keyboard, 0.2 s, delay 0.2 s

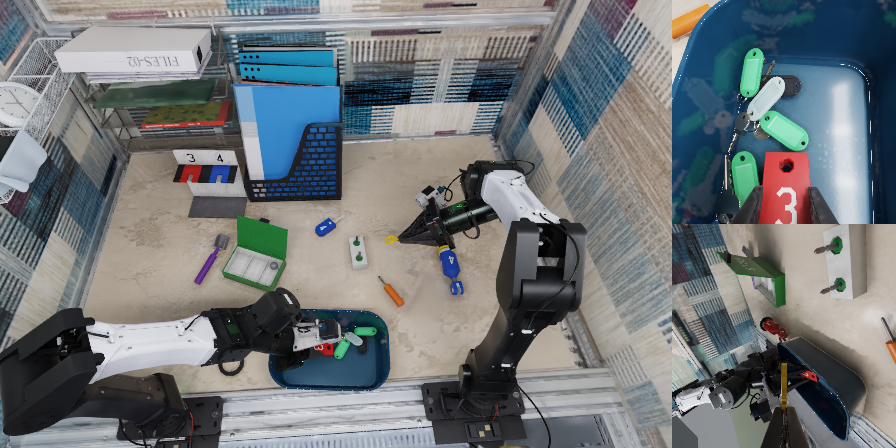R 144 716 451, -86 49 -10, 50 84 -20, 3. L -42 839 257, 65 76 10, 9 5 -99, 30. Camera 889, 0 83 56, 100 0 0

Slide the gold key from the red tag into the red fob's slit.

R> x3 L> x30
